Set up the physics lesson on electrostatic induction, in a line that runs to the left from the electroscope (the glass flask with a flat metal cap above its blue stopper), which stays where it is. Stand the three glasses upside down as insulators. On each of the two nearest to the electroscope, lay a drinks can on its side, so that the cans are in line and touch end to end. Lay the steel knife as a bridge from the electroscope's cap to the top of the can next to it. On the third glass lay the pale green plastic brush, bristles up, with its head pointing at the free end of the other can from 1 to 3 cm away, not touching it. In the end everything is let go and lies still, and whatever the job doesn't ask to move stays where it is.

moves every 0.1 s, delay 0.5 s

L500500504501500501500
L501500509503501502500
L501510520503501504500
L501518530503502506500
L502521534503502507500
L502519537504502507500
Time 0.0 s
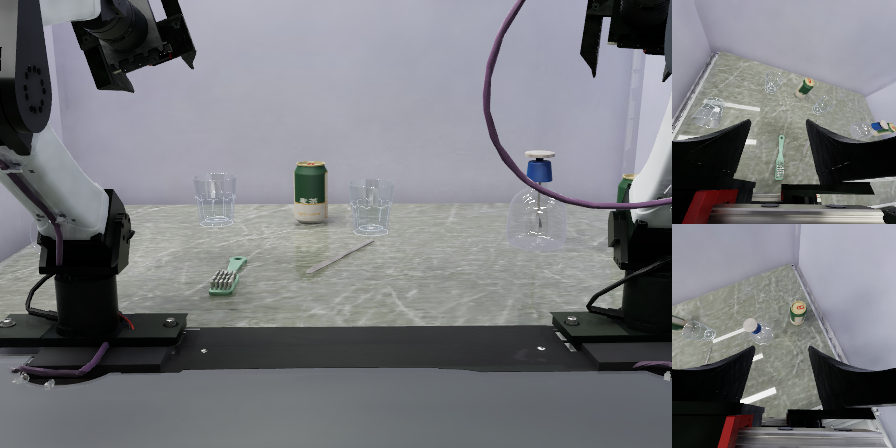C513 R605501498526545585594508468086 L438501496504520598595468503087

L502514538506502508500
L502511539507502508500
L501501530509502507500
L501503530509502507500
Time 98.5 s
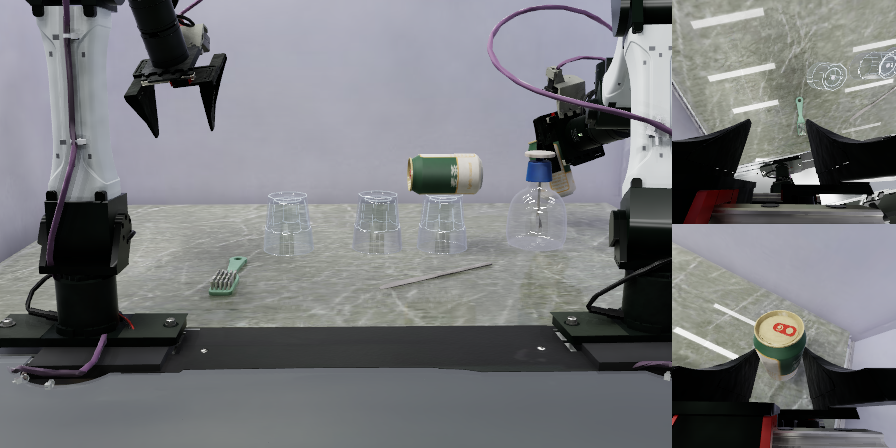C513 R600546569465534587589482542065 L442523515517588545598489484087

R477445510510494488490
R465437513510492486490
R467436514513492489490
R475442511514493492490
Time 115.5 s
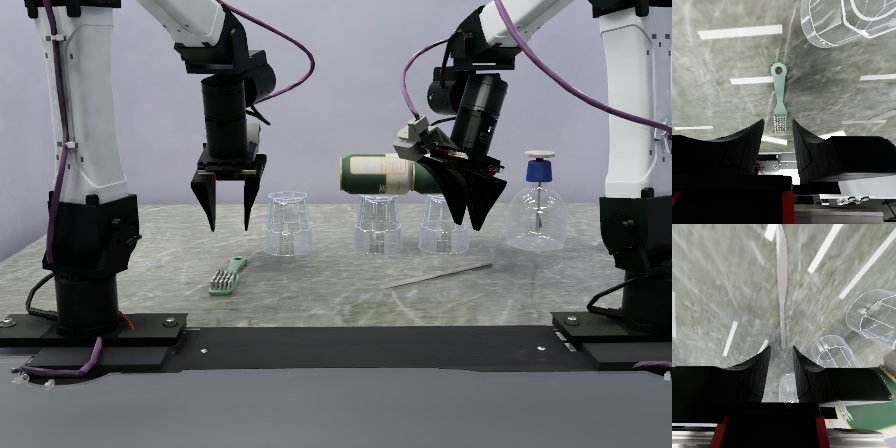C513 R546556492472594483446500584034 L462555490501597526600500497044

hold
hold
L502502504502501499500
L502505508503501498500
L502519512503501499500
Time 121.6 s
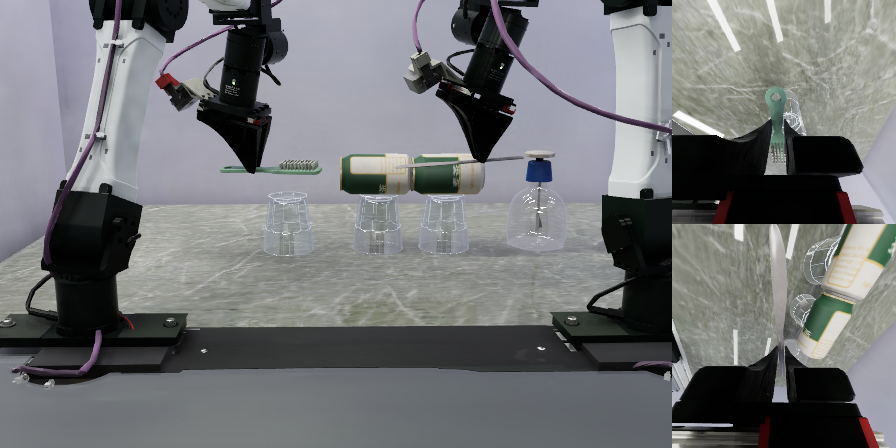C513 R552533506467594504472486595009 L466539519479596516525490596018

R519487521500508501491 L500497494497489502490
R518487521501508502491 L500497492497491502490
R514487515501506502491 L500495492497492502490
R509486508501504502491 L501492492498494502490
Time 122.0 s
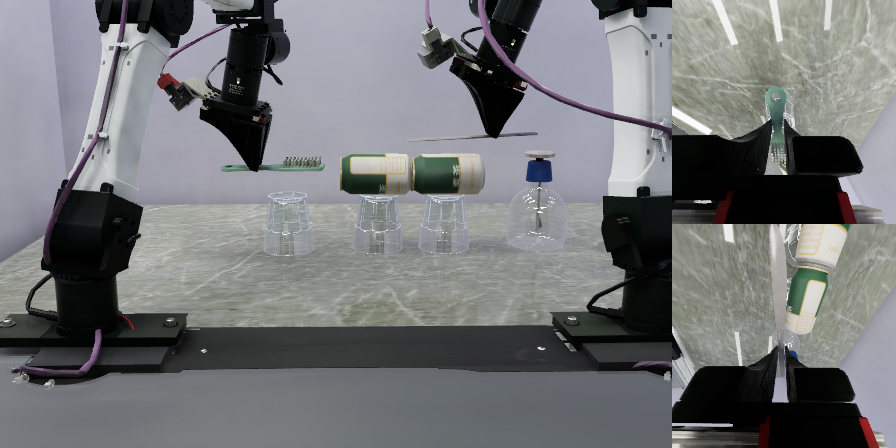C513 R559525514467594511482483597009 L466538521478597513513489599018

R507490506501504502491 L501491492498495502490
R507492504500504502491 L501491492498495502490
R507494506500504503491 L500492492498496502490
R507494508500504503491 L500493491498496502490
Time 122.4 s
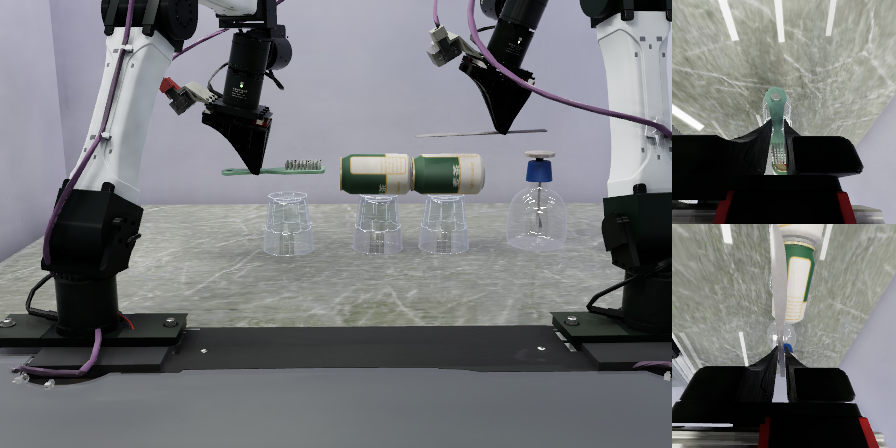C513 R564525521468594511489485598009 L466540522477597510505491599018

R507494508500504503491 L500493491497496502490
R505493508501504503491 L501493491497496502490
R504491506501503503491 L501493491497497502490
R503490503502502503491 L501492490498498502490
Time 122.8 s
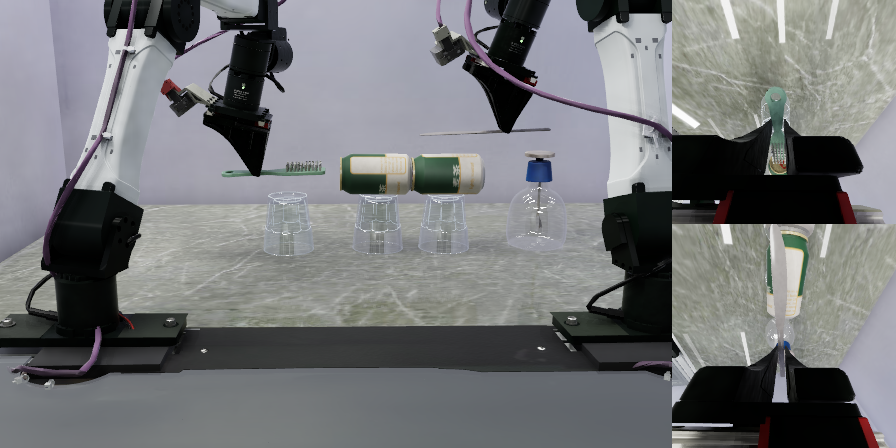C513 R565525522468594511491486599009 L467541523476597509502491600018

R502488502502502503491 L501490490498498502490
R501488500502502503491 L501490490498498502490
R501488500502502503491 L500490490
R501488500502502503491 L500491491
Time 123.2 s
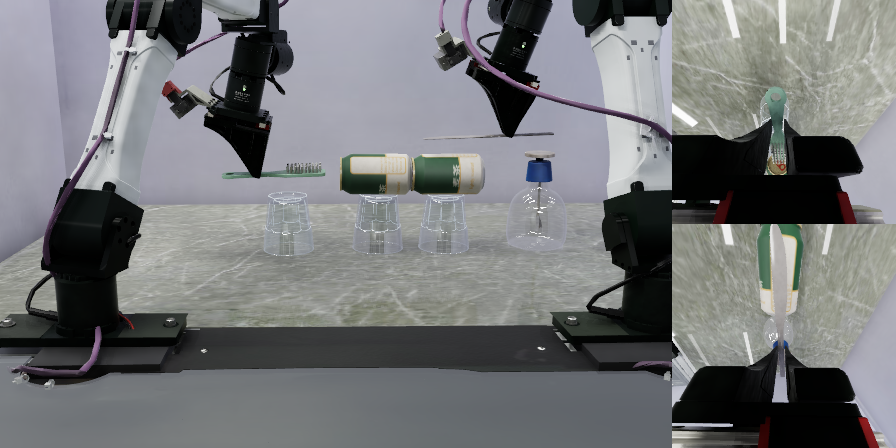C513 R567527525469594510493487599009 L467542523476597507499492600018

R501488500502501503491 L498494492
R500491500501501503491 L497496495
R498493499 L497497497
R498496498 L498497500
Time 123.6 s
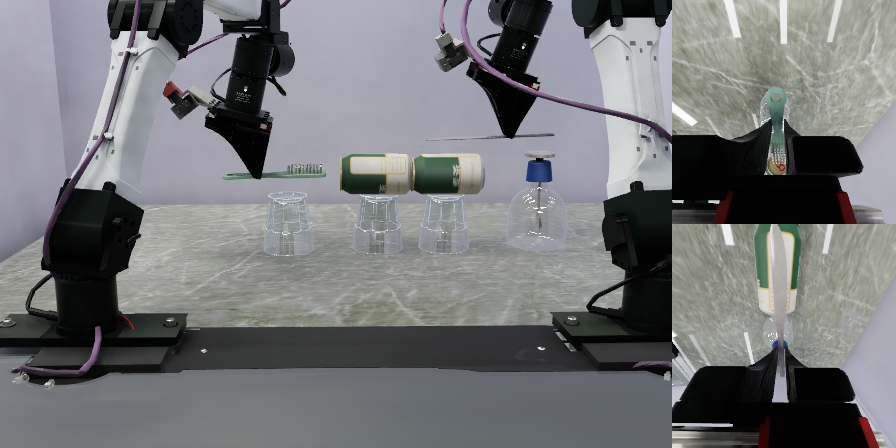C513 R567527525469594510494487599009 L467541522476597507498493600018

R498498498 L499498501
R499499499 L499498502
L500499502
L500499502
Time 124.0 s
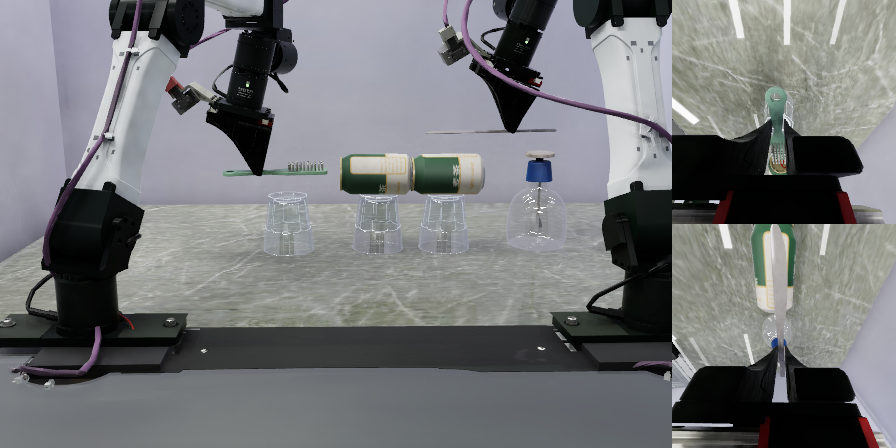C513 R568525526467594512496486599009 L467540520475597504497495600018

L500499502
hold
hold
hold
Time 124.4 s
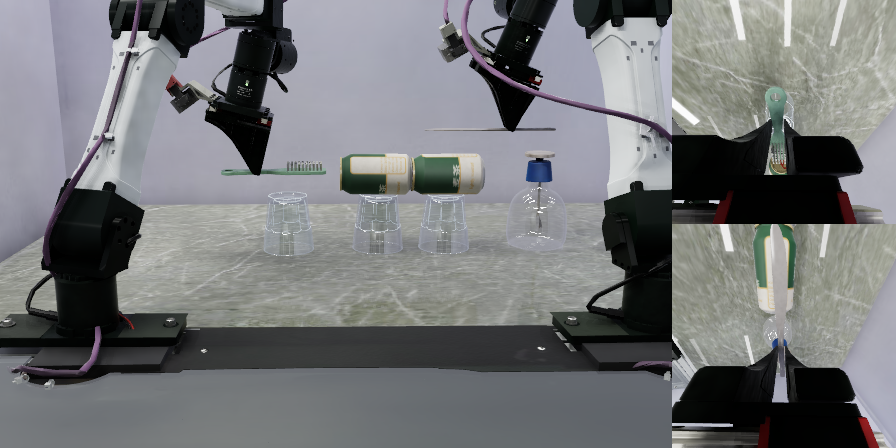C513 R567524526466593511496486599009 L467540520474596504497495600018

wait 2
R500498499502500500491
R500497499
R500500499 L501499500
R500504500 L501499500501501499490
R500509501 L502502500
R500512503 L503505500
R500512505 L503510498
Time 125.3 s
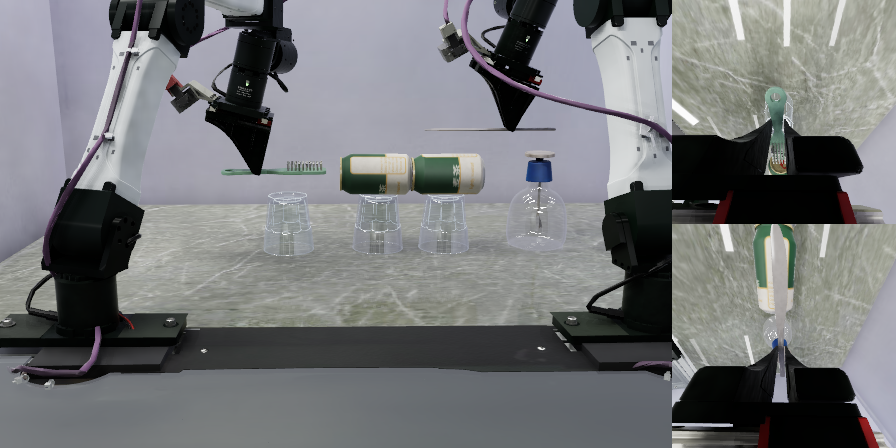C513 R567524525466593511496487599009 L467540520474596505497495600018

R500511505503500500491 L503513497
R500510505503500500491 L503515497
R499509506503500500491 L504513497
R499508506503500500491 L503512497
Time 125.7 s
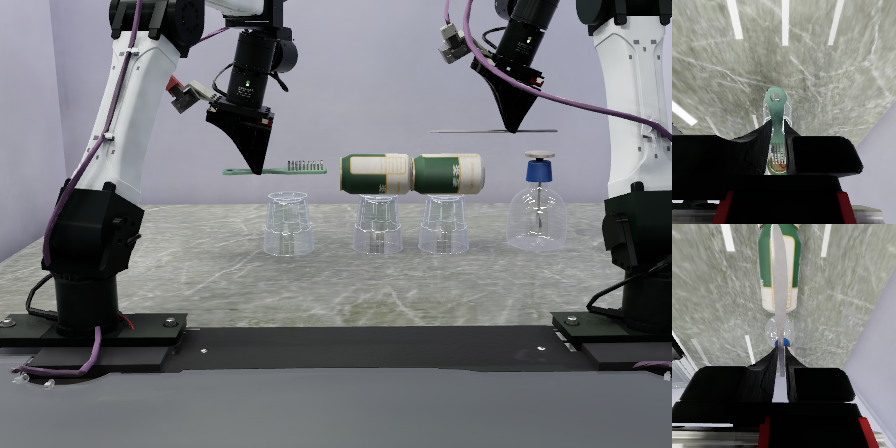C513 R568525524466594511496487599009 L467540521474596506497493600018

R500509506 L502510497500500500490
R500509505 L502509497
R500509505 L501509497499500501490
R500506505502500500491 L501507496
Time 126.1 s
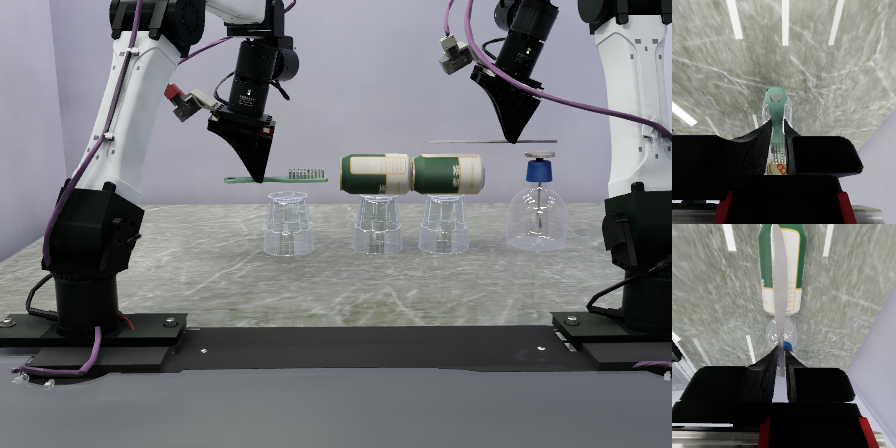C513 R568529524466594510496488599009 L468544521474596506498494600018

R500504505 L500506496
R500503505 L499507496
R500503504 L499507496
R500503504 L499507496
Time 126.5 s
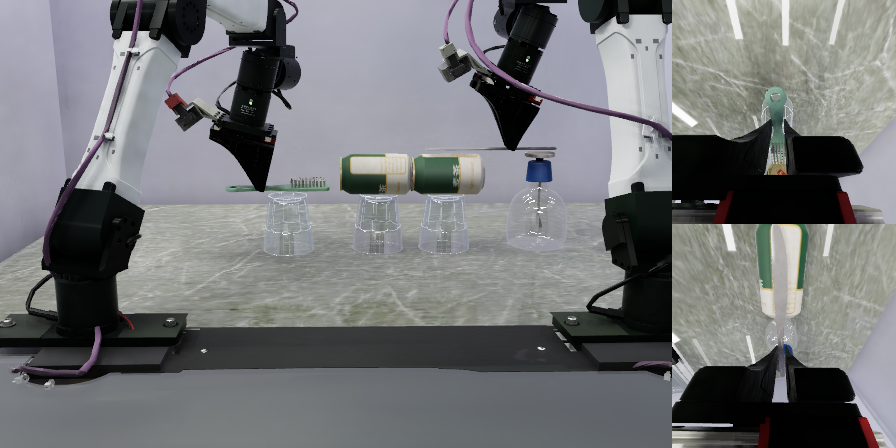C513 R568532524466594510496488599009 L468547521474596506498494600018

R500503503 L499506496
R500503503 L498506495
R500503503 L498506495
R500503503 L498506495
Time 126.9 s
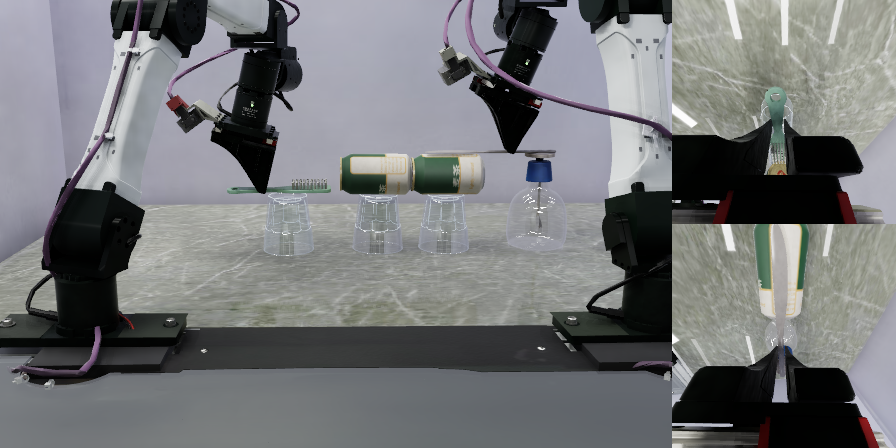C513 R568533524466594510496488599009 L469547521474596506499493600018

R500503502 L499504496
R500503502 L499502498
R500503501 L500501498
R500502501 L500501498
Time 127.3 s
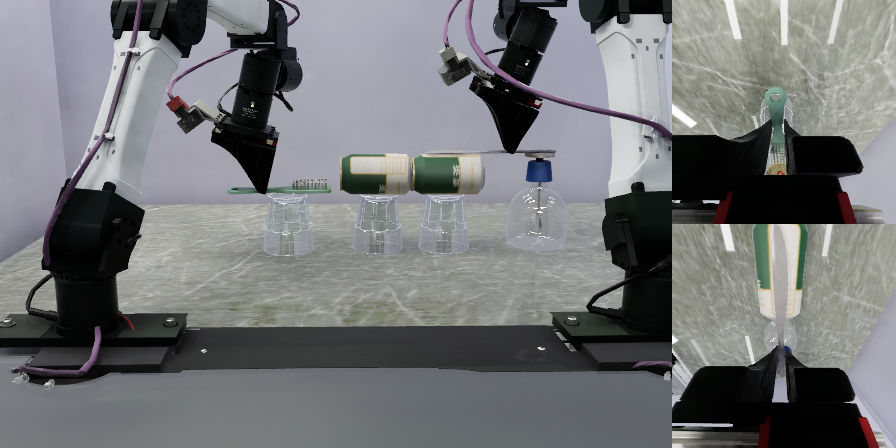C513 R567533524466593511496487599009 L469548521474596506499493600018

R500502500 L500501498
R500502500 L500501498
R500502499 L500501498
R501502499 L500501498
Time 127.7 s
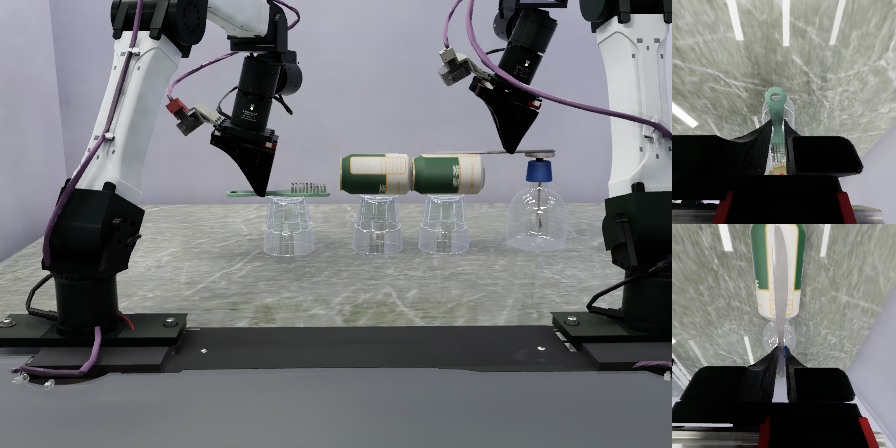C513 R567533525466593512496486599009 L468549521474596505499494600018

R501502499
R501502499
R500502499
R500502499
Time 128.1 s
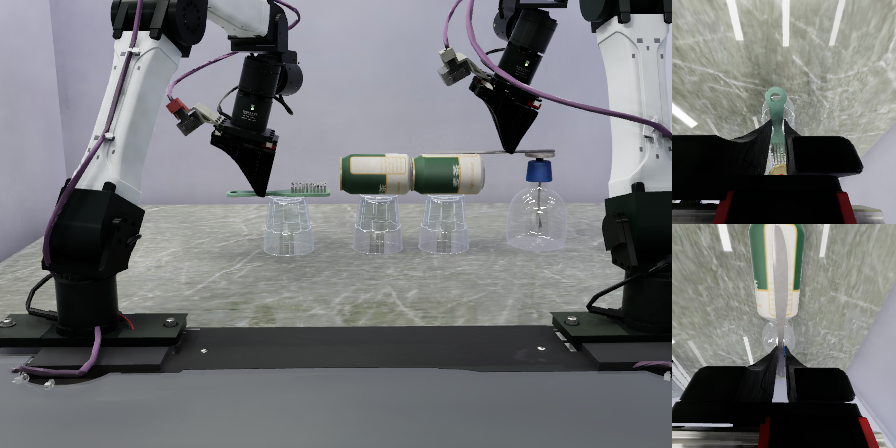C513 R567533525466593512496486599009 L468549521473596505498494600018

R501502499499500500534 L500501499499501500536
R501502500499500500534 L500501499499501500536
R501502500499500500530 L500501499500500499531
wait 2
L501496504
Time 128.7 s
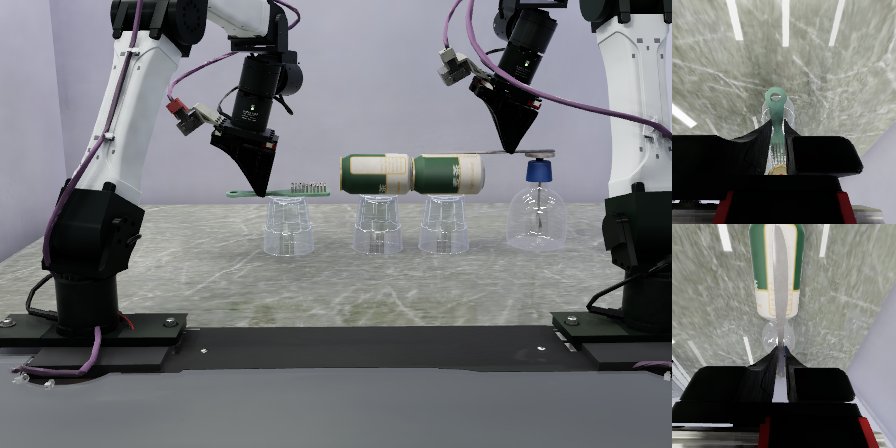C513 R567533525466593512496486599011 L468549521473596505498494600021

L502496504
L502496504
L503496504
R500491500502500500500 L503489504503501498500
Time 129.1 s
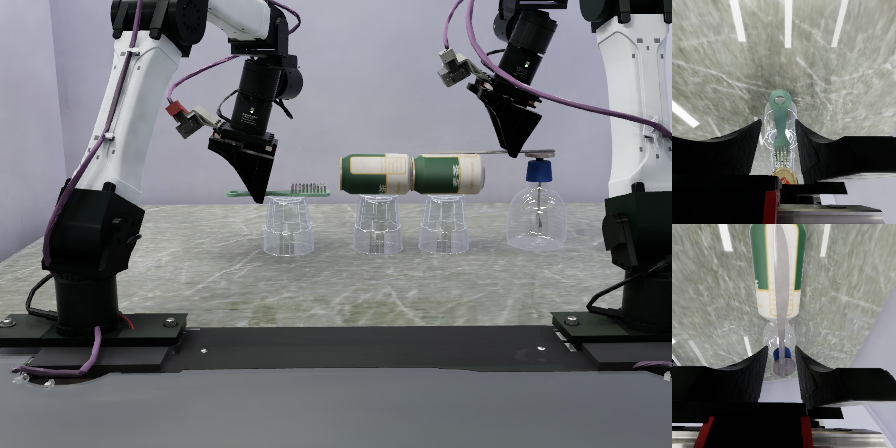C513 R567533525466593512496486599042 L468550519472596504498496600053

R500483501504500500500 L503481505505501498500
R501479501504500500500 L503477504504501498500
R502476500504500500500 L502474503504500499500
R502476498 L501476499
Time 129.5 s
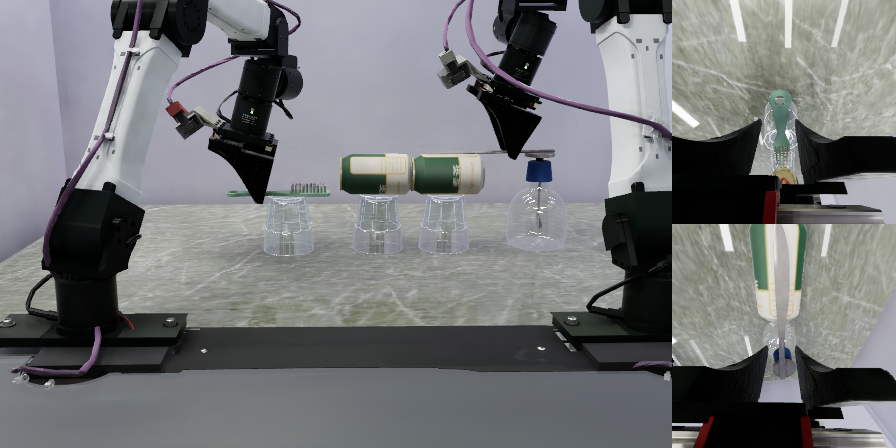C513 R567534525466593511496487599042 L468550519473596504498495600053

R503478496 L500480496
R504480495 L498483493497501501500
R504483495499500500500 L497484492497503501500
R504490496 L493483490498508500500
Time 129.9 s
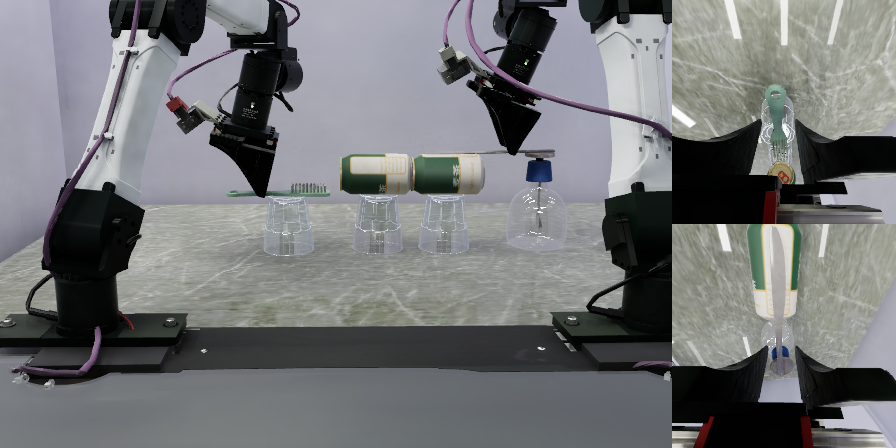C513 R567531526466593514496484599042 L469545522475596509498491600053

R504497497497499499500 L488480489499514499500
R504495495499501500500 L482477488501520497500
R505489495501503501500 L476477487502525496500
R509483493504510502500 L472482488503527496500
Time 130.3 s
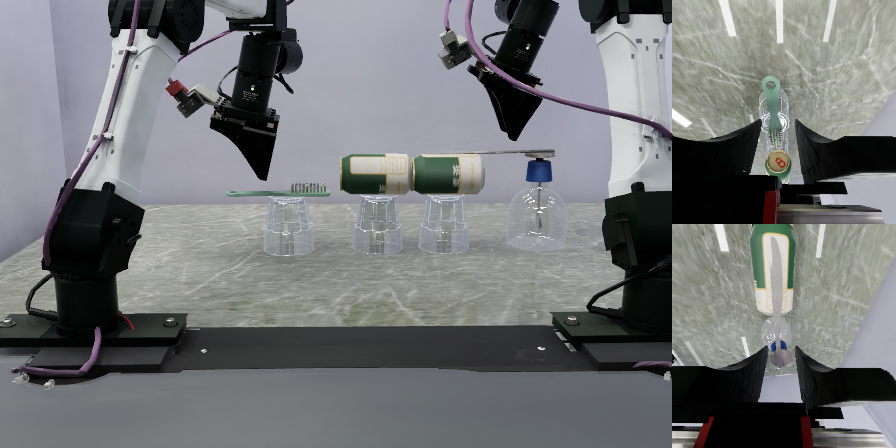C513 R567526526466593514496483599042 L469540522475596510498489599053

R512479491505515503500 L473486491504530496500
R515475487506521503500 L477491493504531496500
R516472487508524504500 L480494495503531496500
R512477492507519503500 L487498499502524497500
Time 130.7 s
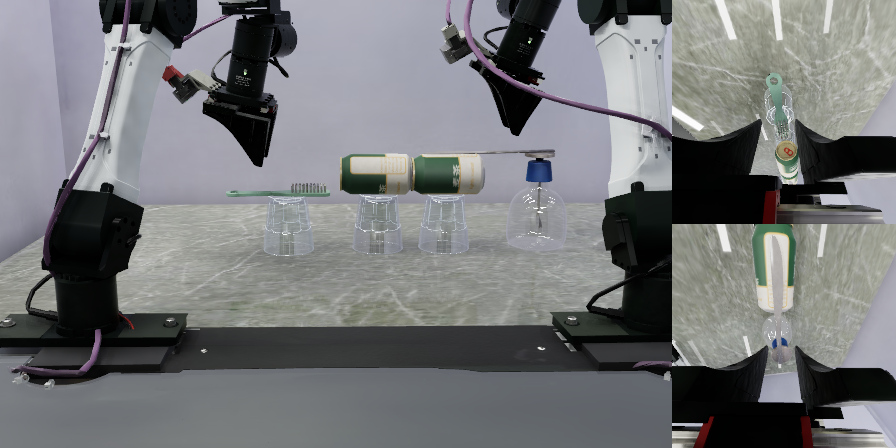C513 R568525525466593513497485599042 L466533518480597515513488598053

R513480494507519502500 L492503500501519497500
R513484496506518502500 L496507500500514498500
R514486496506519501500 L496508500499511498500
R512486497506514501500 L496505502500507499500
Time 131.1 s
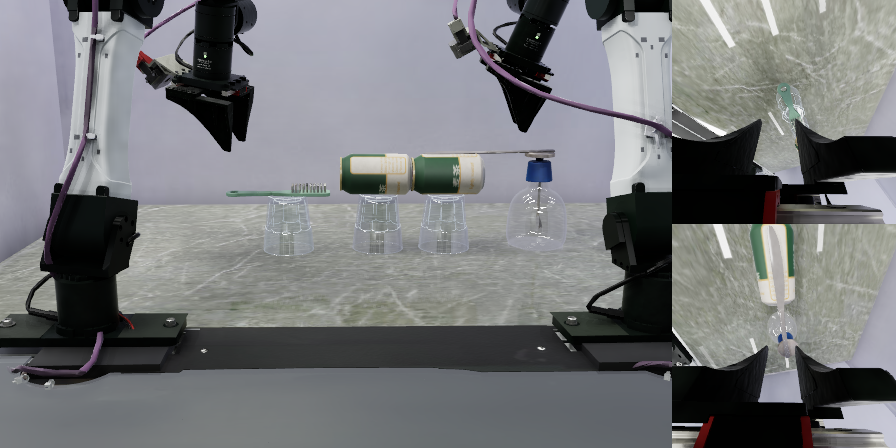C513 R572521522466592518512485598042 L457528514489597522536484592053

R511485498507513500500 L497503503501504499500
R510487498506513500500 L498503503
R512489497506514500500 L498502503
R511489498506513500500 L498502503
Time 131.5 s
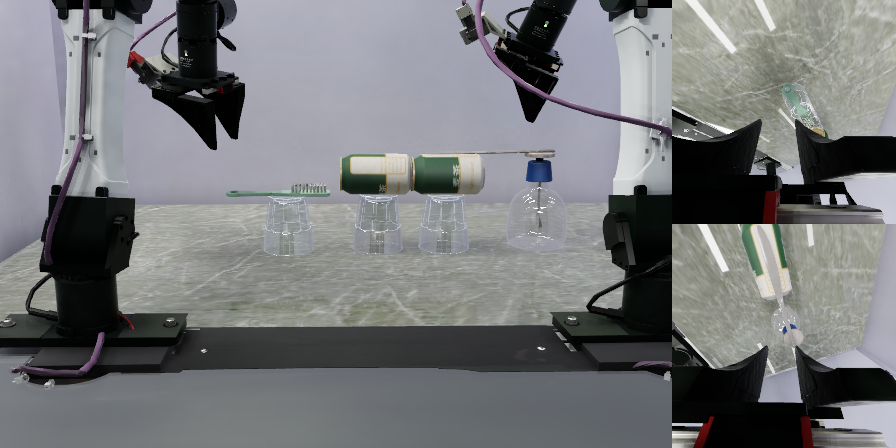C513 R575519519467591525528484595042 L455528513494597522549483585053

R511491499506513500500 L498502503
R510493500505512500500 L498502503
R509494501504509499500 L499502502
R507493502505507499500
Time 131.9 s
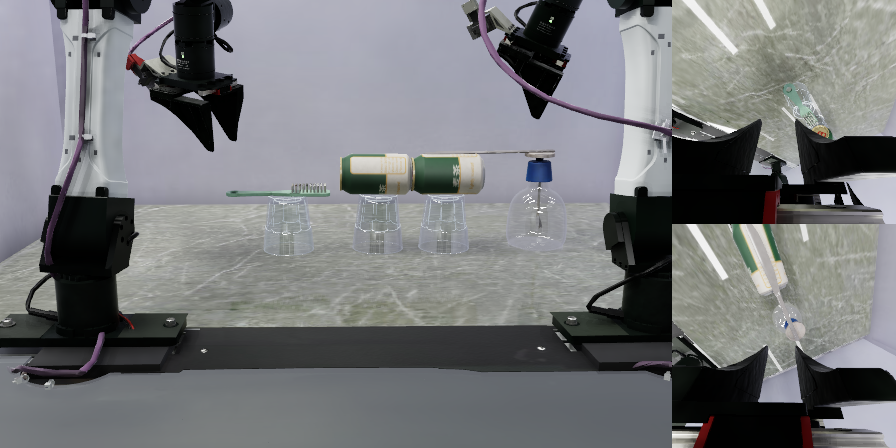C513 R576517518469590529538483591042 L455528513496597523552483584053

R506491503505504499500
R505491503506503499500
R505491503506503499500
R505491503506503499500
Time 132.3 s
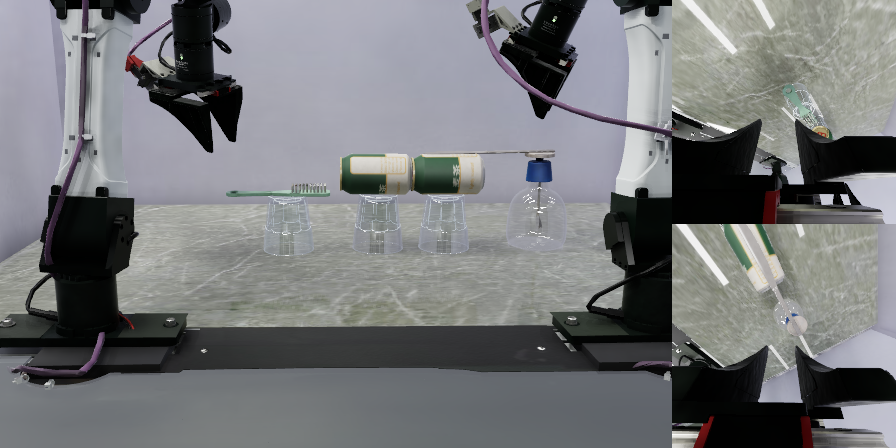C513 R578517517471590532545484588042 L454529514496597523552482584053

R504491502505502499500
R503494502504502499500
R502498501
hold
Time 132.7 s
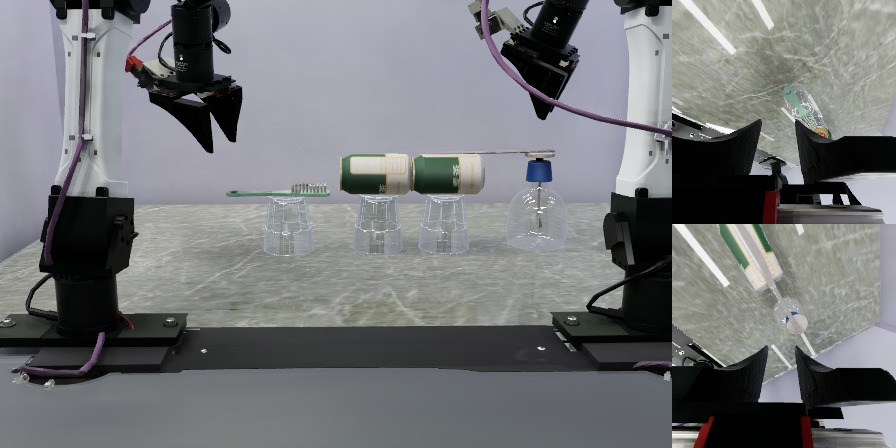C513 R579517517472590533548484586042 L454529514496597524552482583053

hold
hold
hold
hold
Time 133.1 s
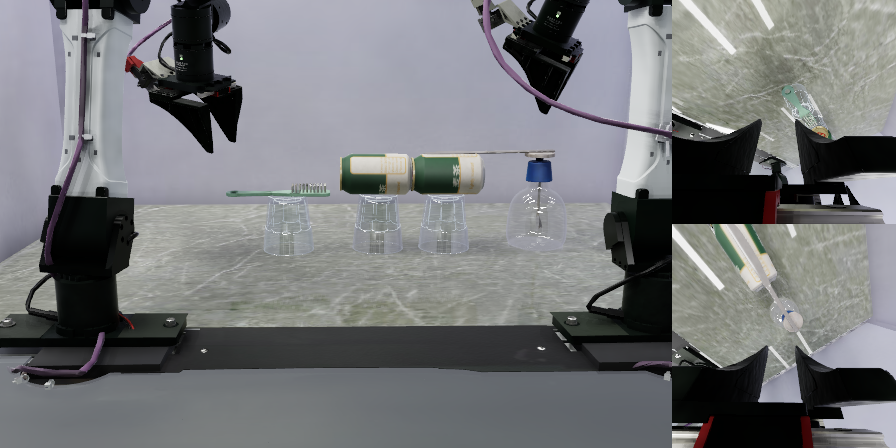C513 R580515517473589538549479584042 L454529514496597524552482583053

hold
hold
hold
hold
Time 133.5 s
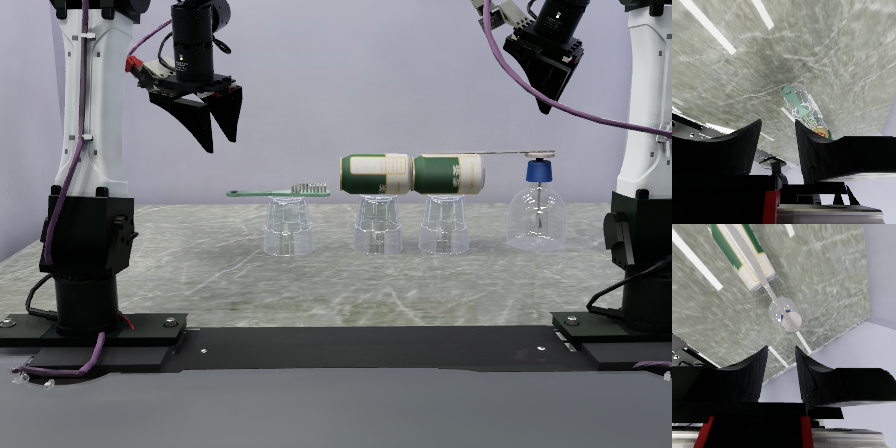C513 R580515517474589538550479584042 L454529514496597524552482583053

hold
hold
hold
hold
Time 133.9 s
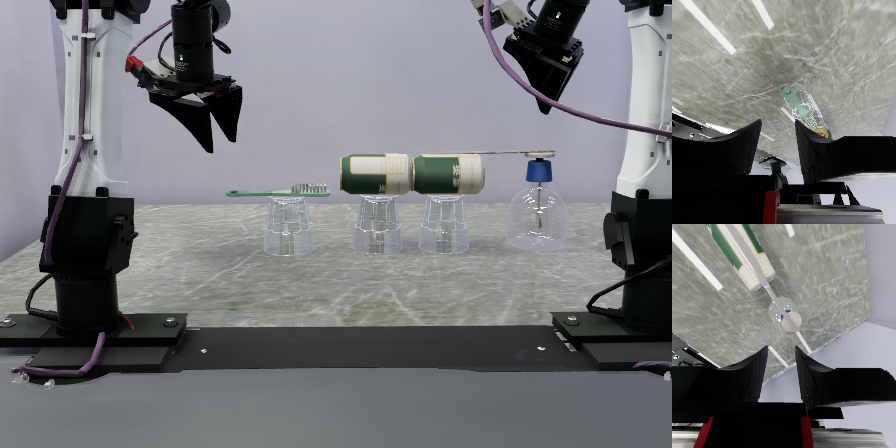C513 R580515517474589538550479584042 L454529514496597524552482583053

hold
hold
hold
hold
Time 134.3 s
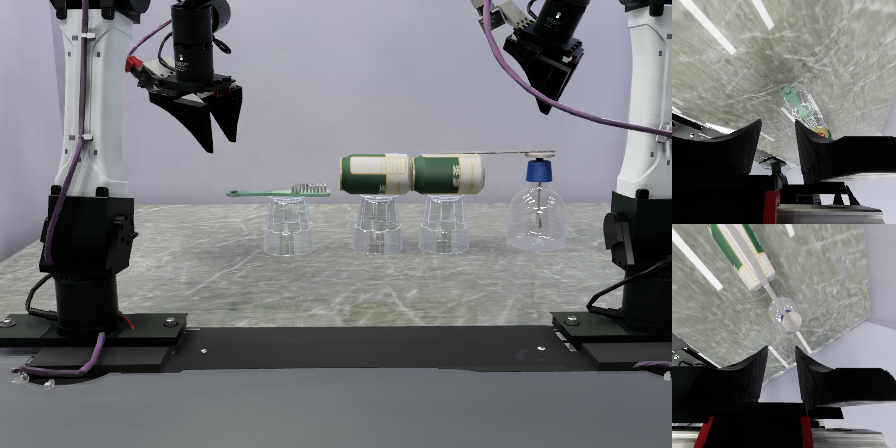C513 R580515517474589538550479584042 L454529514496597524552482583053

done
